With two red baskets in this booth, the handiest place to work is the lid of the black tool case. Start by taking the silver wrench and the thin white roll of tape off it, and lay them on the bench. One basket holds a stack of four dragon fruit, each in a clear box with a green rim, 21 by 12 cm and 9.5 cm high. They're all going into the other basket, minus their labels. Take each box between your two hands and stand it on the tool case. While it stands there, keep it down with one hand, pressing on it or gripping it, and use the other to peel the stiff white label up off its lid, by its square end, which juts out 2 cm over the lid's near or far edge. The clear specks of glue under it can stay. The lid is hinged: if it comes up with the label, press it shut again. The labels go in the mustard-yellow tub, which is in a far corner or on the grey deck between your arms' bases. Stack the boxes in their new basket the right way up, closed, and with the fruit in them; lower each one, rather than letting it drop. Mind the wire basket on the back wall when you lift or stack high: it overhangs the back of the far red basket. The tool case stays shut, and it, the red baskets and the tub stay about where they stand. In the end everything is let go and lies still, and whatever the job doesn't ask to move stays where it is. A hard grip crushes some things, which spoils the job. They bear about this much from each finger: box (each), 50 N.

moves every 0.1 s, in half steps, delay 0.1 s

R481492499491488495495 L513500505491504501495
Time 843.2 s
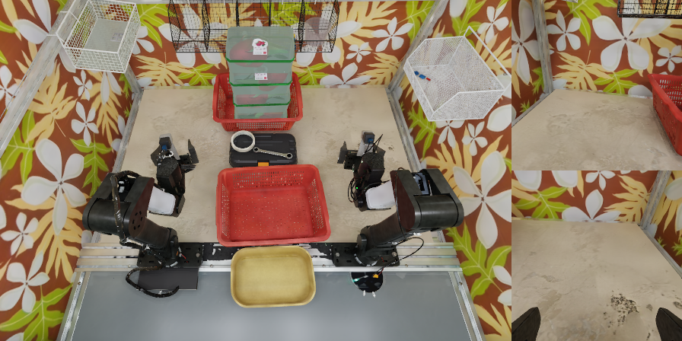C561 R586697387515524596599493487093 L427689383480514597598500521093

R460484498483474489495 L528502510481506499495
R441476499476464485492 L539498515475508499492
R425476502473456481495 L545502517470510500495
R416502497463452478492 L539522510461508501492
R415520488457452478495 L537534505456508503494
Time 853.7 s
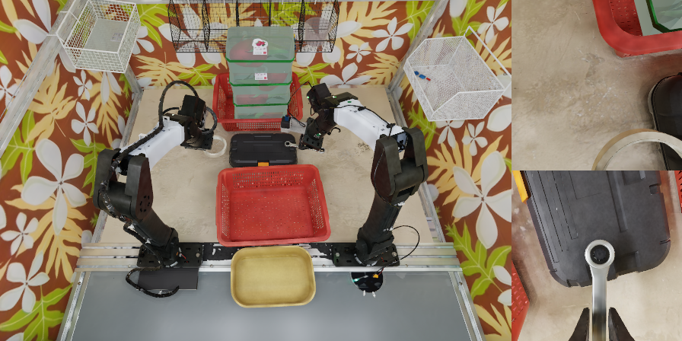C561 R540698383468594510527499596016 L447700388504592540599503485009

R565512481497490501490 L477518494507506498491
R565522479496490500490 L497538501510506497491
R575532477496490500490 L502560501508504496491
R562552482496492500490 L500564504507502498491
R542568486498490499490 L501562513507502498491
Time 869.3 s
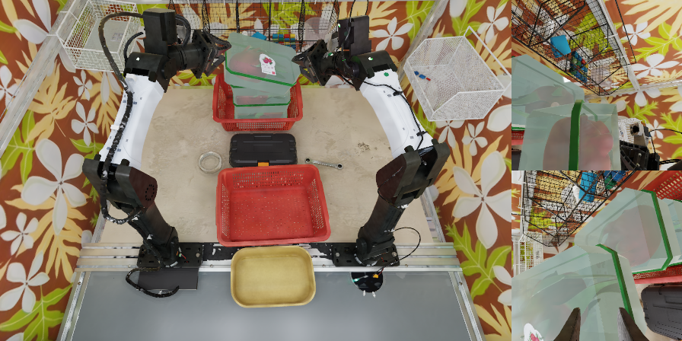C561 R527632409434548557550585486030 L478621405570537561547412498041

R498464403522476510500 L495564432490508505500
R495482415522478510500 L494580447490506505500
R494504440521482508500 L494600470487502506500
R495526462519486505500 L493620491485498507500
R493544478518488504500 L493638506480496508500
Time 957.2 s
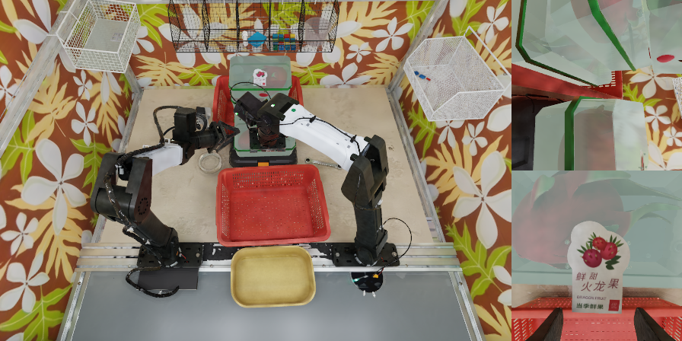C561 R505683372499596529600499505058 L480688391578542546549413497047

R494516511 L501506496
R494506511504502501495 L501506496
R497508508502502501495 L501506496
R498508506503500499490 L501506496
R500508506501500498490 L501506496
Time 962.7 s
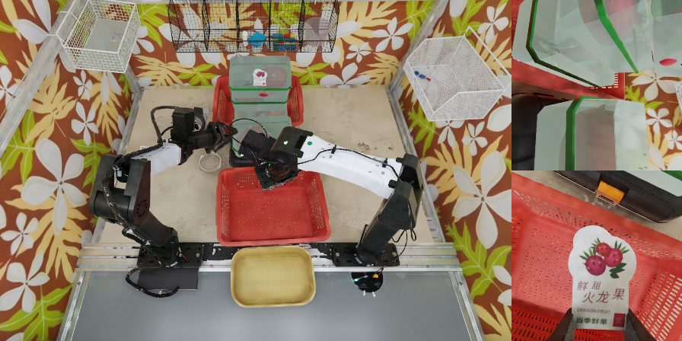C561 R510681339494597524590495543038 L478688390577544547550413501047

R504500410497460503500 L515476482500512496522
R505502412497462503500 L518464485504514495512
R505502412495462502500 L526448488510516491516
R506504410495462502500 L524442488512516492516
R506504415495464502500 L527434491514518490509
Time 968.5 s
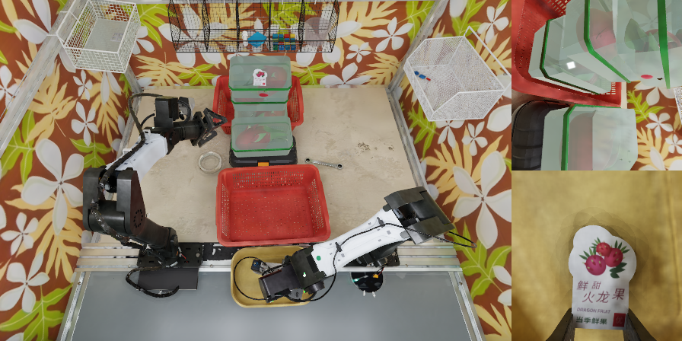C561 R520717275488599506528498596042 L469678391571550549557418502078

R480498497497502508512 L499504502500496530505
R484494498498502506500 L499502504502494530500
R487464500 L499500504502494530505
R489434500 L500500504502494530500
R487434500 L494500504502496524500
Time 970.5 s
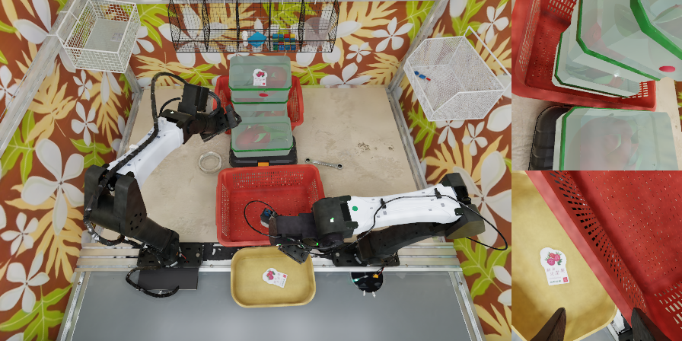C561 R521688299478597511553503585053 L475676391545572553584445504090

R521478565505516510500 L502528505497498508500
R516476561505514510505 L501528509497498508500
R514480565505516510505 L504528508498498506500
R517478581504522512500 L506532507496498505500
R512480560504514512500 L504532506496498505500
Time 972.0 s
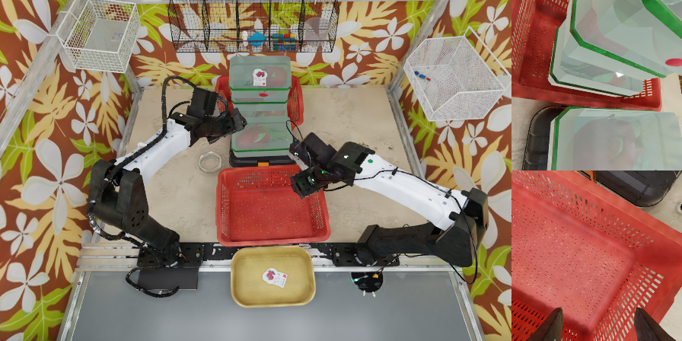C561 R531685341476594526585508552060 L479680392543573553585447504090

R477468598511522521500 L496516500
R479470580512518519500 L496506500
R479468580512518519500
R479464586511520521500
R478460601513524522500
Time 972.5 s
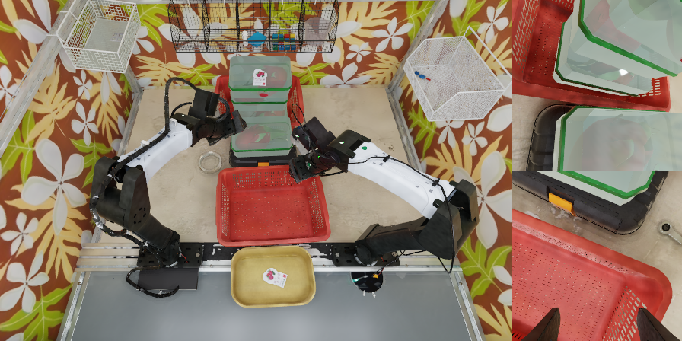C561 R530684355474592530591512540062 L478682392542574552586448505090

R482464583512520519500
R483460581512522519500
R487456587511524521500
R486452601513528522500
R489458581512522519500
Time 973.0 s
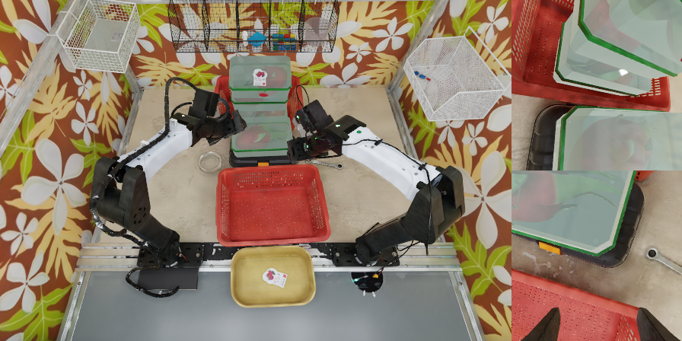C561 R530682371474589537595516526062 L478682392542574552586448505090

R490452578511522517505
R494446581510524519505
R495442588510524519500
R501454573509522516500
R493470559508518514500
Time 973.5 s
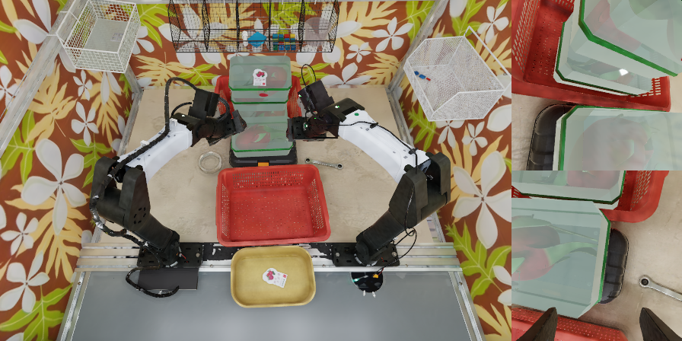C561 R530677385474586543597522513067 L478682392542575552586449505090

R486478550506516513500
R482480549507516511500
R484476543508512512500
R484478532511508510500
R484480526512506509500
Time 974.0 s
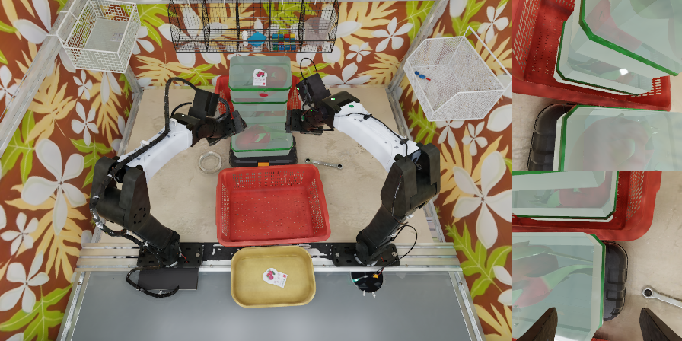C561 R529678390475587543597525507067 L478682392542575552586449505090

R481484523510506508500
R480492520509504505500
R479496518509504505500
R479498518509504505500
R485494518509504505500
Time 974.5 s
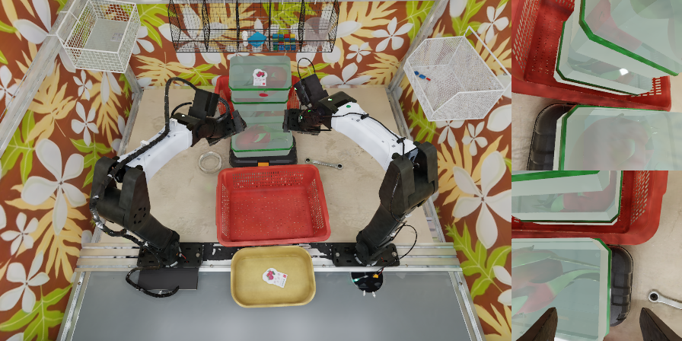C561 R527678391474586545596526506067 L478682392542575552586449505090

R490494515507504505500
R493492514508504503500
R493492514508502503500
R493492514508502503500
R493492512508502503500
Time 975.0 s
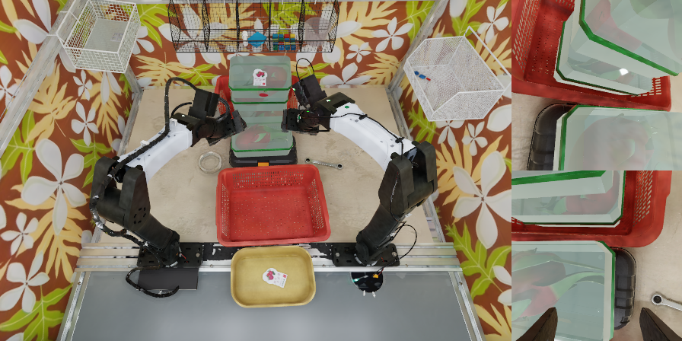C561 R526678392474585546596527506067 L478682392542575552586449505090

R494494511506502502500
R497496508
R498498506
hold
hold
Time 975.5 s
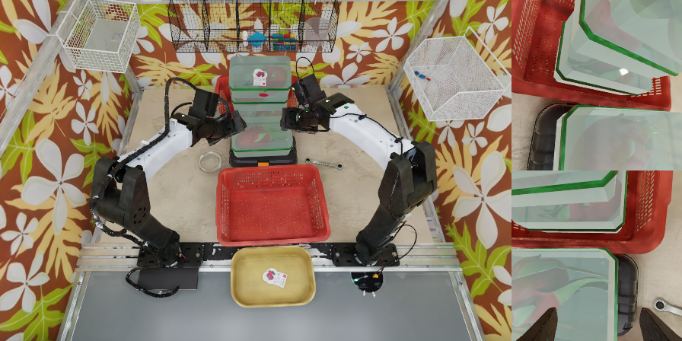C561 R525678393473584548596527506067 L478682392542575552586449505090

hold
hold
R488520498 L510520502
R475542497499502502500 L520542503
R469548497 L526548505
R470542500 L528552500
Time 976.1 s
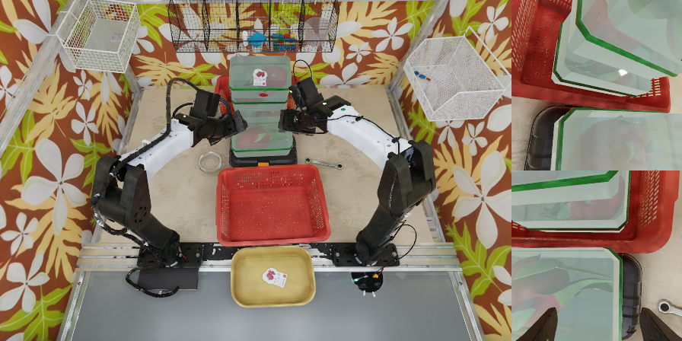C561 R522683392473584547596527505067 L480685392542575552586449504090

R473520505 L527536502
R475522497 L526524503
R470516493499496504500 L530512500504502495500
R467510492498492506500 L531506497503506491500
R457502490498488510500 L536496494504510489500
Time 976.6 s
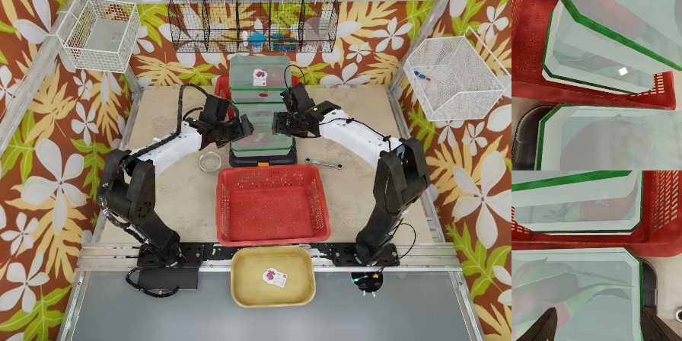C561 R519683394473582551596529505067 L484688393542574552586449503090

R447492489499484515500 L545486493506512485500
R441482491503482516500 L550472497508514484500
R434472493504482518500 L556458499511514481500
R433442497505482521500 L560424505517516478500
R432414498509482522500 L562388512522516476500
R435386497509482522500 L562360510522516476500
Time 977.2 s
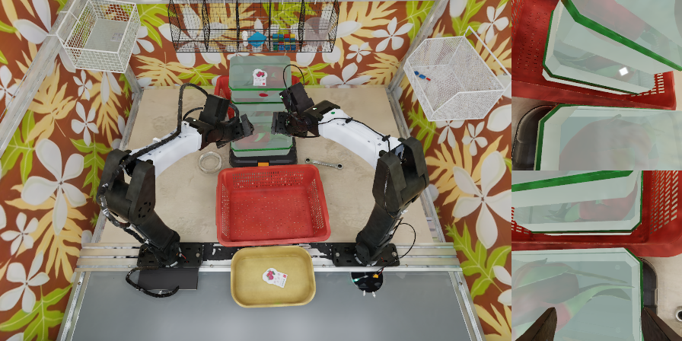C561 R518682394474582551596528504068 L484687393541575552586450504091

R436398495510482525500 L563372508522516474500
R435394491508480524500 L563366502520518473500
R440402465502478524500 L564372472514520473500
R444392443499478525500 L567362450512522473500
R444410445499478525500 L567380450512522473500
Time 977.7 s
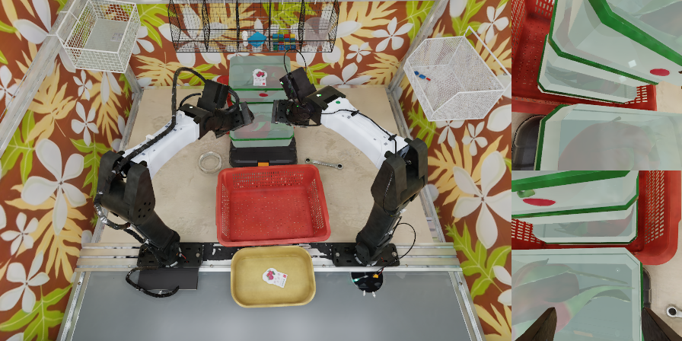C561 R519669395475581553596527504068 L484674394540574554586450504091

R450430422497478525500 L571400430510522472500
R456442405495478526500 L576414417509524469500
R458450401495478526500 L577420413509524469500
R459456393493476525500 L580428406507524469500
R459464393490478526500 L578436405507524469500
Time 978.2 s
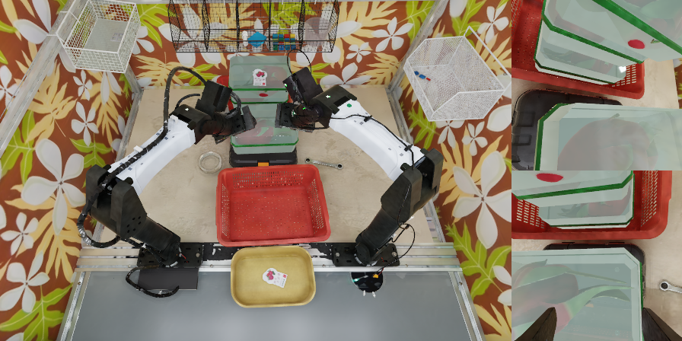C561 R521664383475583549596527503068 L487669381542576550586450504091

R458468399490478526500 L577442413505522468500
R457470397490478526500 L578440411506522466500
R458468395490478528500 L579438412504522465500
R455468402491480529500 L577436418507520464500
R456466400491480529500 L580436417506520462500
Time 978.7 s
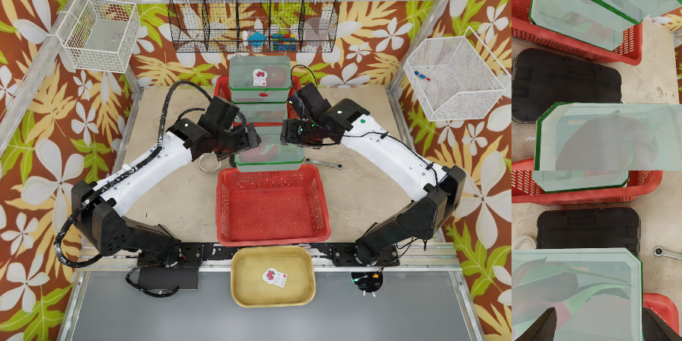C561 R525665366475587542596527503068 L491670364543579543587451503091

R456466400491480529500 L581434415504520461500
R455468409491482531500 L580436421505518459500
R454468406491482531500 L583436420503518458500
R454470406490484533500 L584436418503516456500
R451470414490484533500 L583434426501516456500
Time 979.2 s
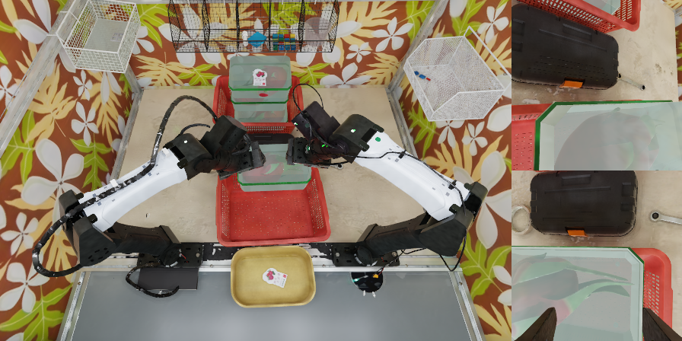C561 R528665349475590536597526504068 L494670348545582537587451503091

R448490423491486535500 L584456433502514454500
R446510433493486536500 L585476442502512454500
R442510451495488537500 L583474460505510453500
R436516476499490538500 L580480487509508452500
R430522498502492539500 L576488509514504450500
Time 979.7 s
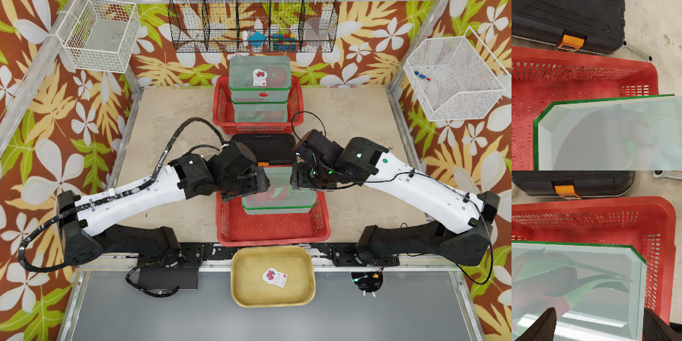C561 R530673336476593529597524504068 L497678335546584529587451502091

R428516503504492540500 L574480513514504450500
R428518505506490541500 L576484513516506451500
R427520507508490541500 L577486516516506451500
R429510508508490541500 L579476517516506451500
R426514509508490541500 L579482517516506451500
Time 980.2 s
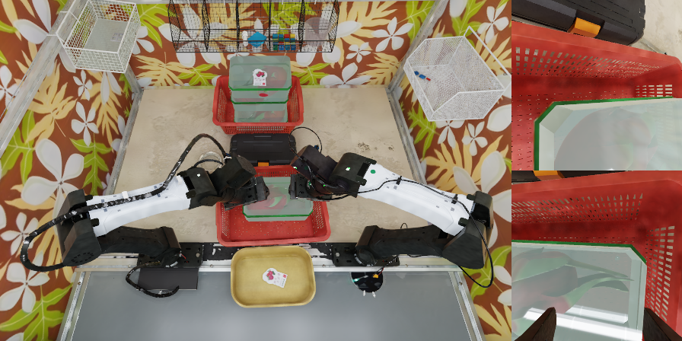C561 R530689335475593528597525504068 L497693335546584529587451503091

R426520511510492542500 L583490518516506451500
R426506511510492542500 L583478518516508451500
R431494508509492540500 L575472515514506456500
R434484510506492536500 L567468510512506462500
R438488507506492534500 L557478506509506465500
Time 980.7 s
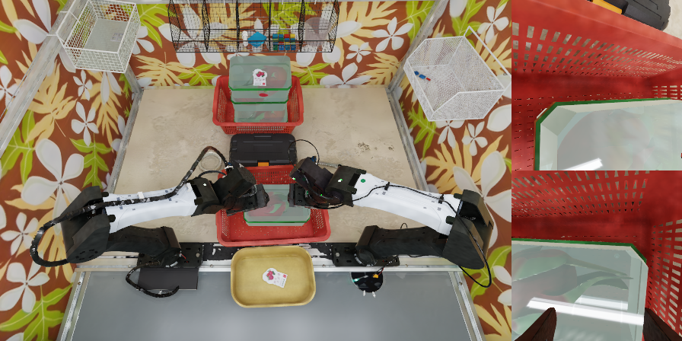C561 R531699335475593528597525503068 L497703335547583530587450503091

R443496504504492529500 L551490502507506470500
R464500499501492522500 L536490501505504476500
R479504494498494512500 L524494498502504484500
R484506492497494509500 L520498497501502485500
R493506491495496507500 L510500497500502489500
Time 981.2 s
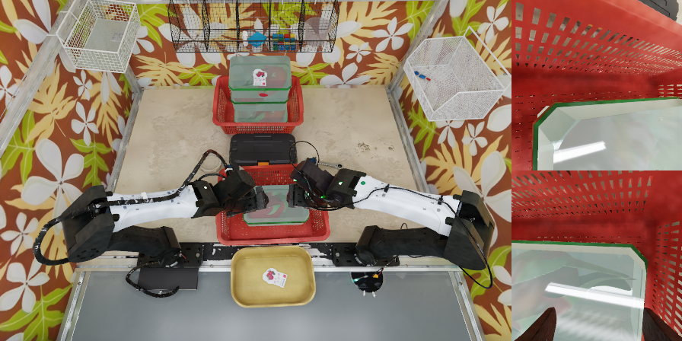C561 R530700335473592530596528503068 L497705335547583530586450503091

R502508490494496504500 L501502496501502492500
R510510489493496502500 L494504493500502494500
R515510488492496499500 L490506492499502497500
R518510485492496497500 L486508491
R518500485493496495500 L486500493
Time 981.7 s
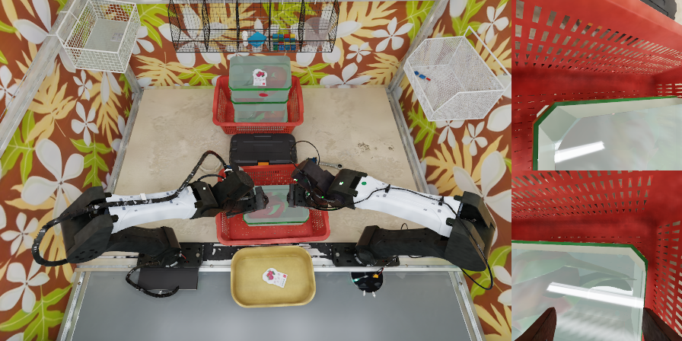C561 R530700335471591529596529503068 L497705334548582530586449503091

R519492484493496495500 L484490492
R519492484493496495500 L486492493
R519492484493496495500 L488496493
R516492487495496496500 L491500497
R513492488495496496500 L492500497
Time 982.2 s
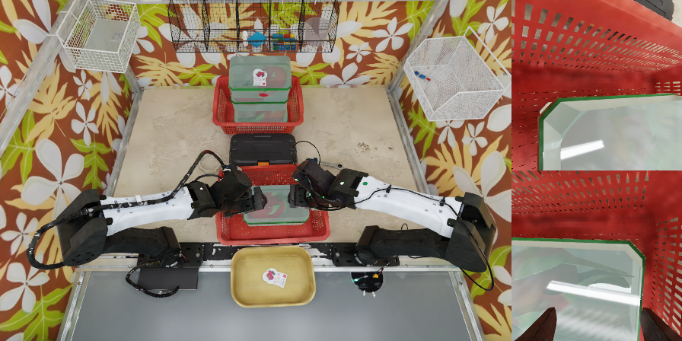C561 R531700335472592528596529503068 L495704334549582530586448502091

R512492490495496496500 L494498498
R514492490495496496500 L496498499
R510492491
R506494496
R500494500
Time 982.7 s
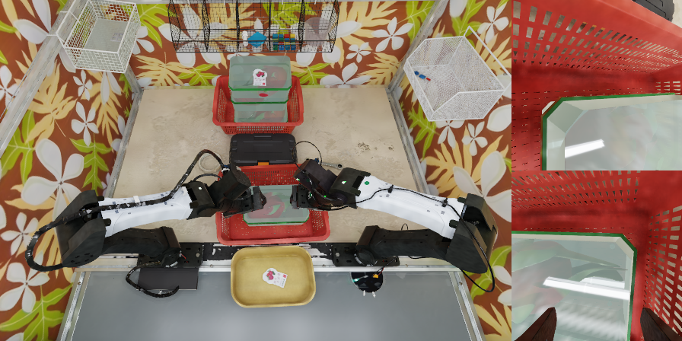C561 R533699333474593525596526504068 L495704334549582529586448502091

R497496503
R494496504
R494496504
R494496504
R497498503
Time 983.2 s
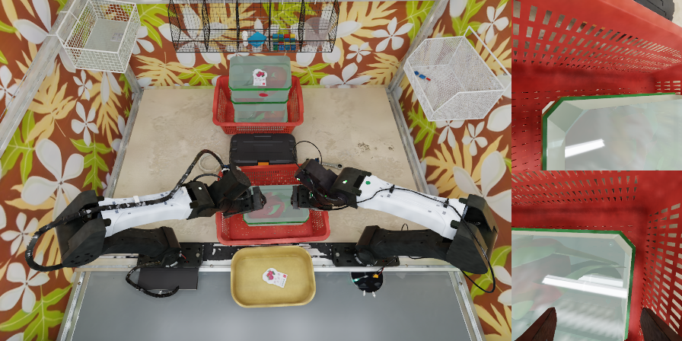C561 R533699333474593525596526504068 L495704334549582529586448502091

R497498503
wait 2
R500472504 L496470500
R504446508 L492440504
R510414525502504505500 L490396515
R520404537502504507500 L488368527501500496500
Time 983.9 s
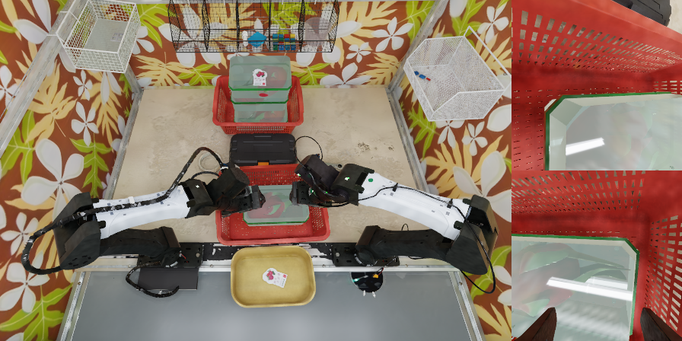C561 R531691336470591528595530504068 L494696335550581530585447503091

R529430549502504507500 L475394540501500498500
R528458551500502506500 L464434546500500500500
R524480550499500508500 L461466547499500502500
R513492533498496506500 L476480531
R504488540501494509500 L488470538504506495500
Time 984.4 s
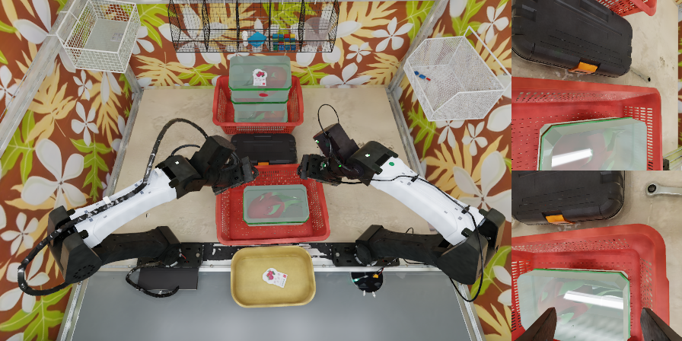C561 R538678350466587535593538496068 L488679347550578536583444506091

R500482551503496514500 L490466550505504491500
R500474568506498517500 L483460568506502489500
R496478556507498515500 L493464553505504491500
R492476557507496515500 L498462552508506490495
R493474559508498518500 L494460555509504488495
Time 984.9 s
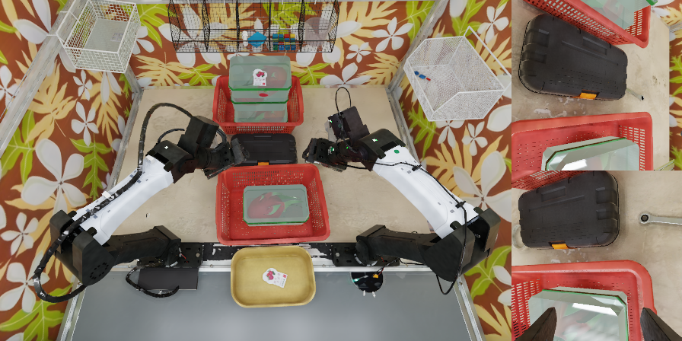C561 R540674360460583538589545495068 L483674357553575539580440507089

R496468573509500521500 L489454571509502486500
R496476558509498516500 L495458560509502488500
R493474559508498518500 L499456559509504486500
R493474564510498519500 L496454563511504487500
R496468575509500521500 L489448577512502485500
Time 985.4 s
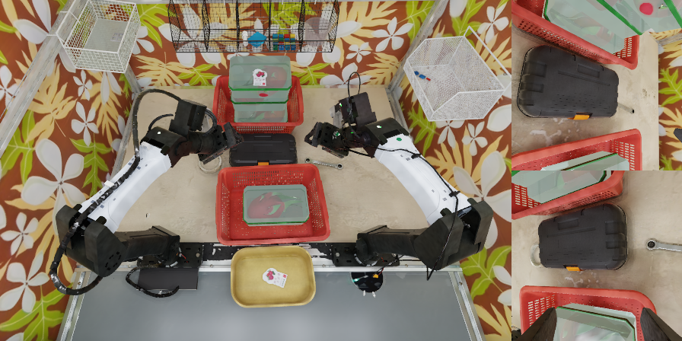C561 R542669372454577544584554494068 L478668369555571544576436508087

R496476563508500518500 L496456563511502487500
R492474561510498519500 L499458561511504487495
R493472566510498519500 L497456565512504485495
R494466579511500521500 L489450581514500484500
R495474564510500519500 L495458566513502488500
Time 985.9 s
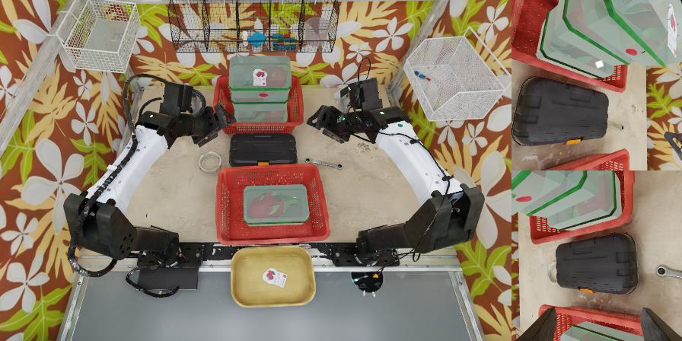C561 R544664385448570550578562494068 L473662382558565549571430508083

R492476563510500519500 L497458565513502488500
R490474567509502521500 L495456571514502486500
R493468583510504525500 L489452588514500484500
R494476568508504520500 L493462570511500487500
R490478567507504522500 L497464571512500485495
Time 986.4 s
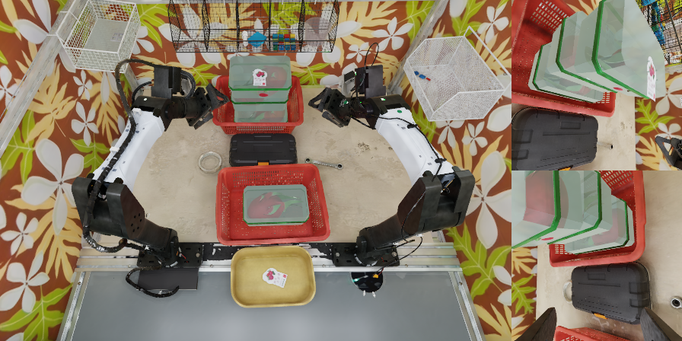C561 R545659398444561556571570495068 L468656396560559554567426507083

R487476570509504522500 L496464573512500485495
R486472584510506525500 L490460590515498482500
R488480568508504520500 L494468574512498485500
R482482570509504521500 L498476574512498485500
R477482575509504522500 L502478582513498483500
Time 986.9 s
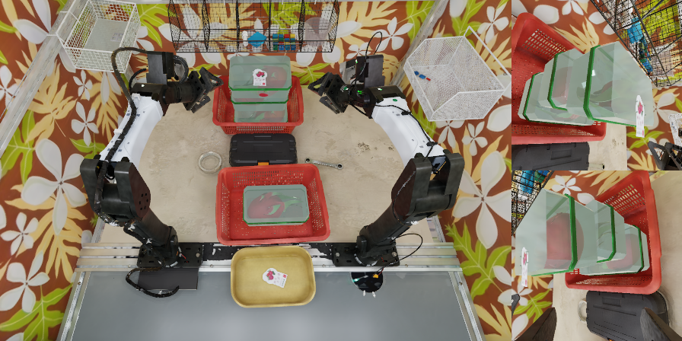C561 R544656410440553560564577495068 L466652408562553559562422505079

R470482587512506526500 L498478597514496480500
R474488569509504521500 L498484580513496483500
R470494564508504520500 L504494576513496483494
R463492559508504520500 L512496573513498483494
R458490561510504519500 L514498578514498484500
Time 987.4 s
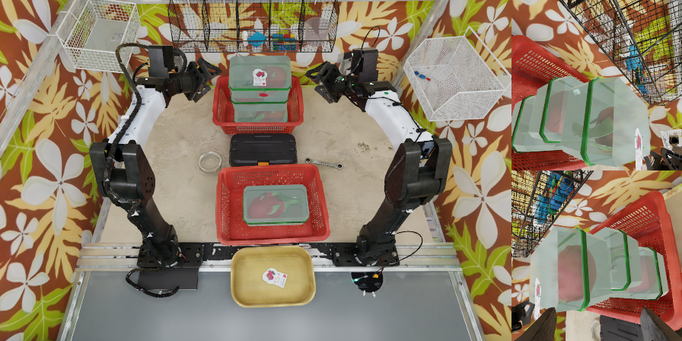C561 R541654423438544566555583496068 L464653421563545563556417503074

R458496555508502518500 L512502573512498485500
R468500546508504514500 L511498557511498487500
R472502536507504511500 L516492542510498489500
R471504528505502508500 L522490534512500492500
R468506522504502506500 L526492529509500493500
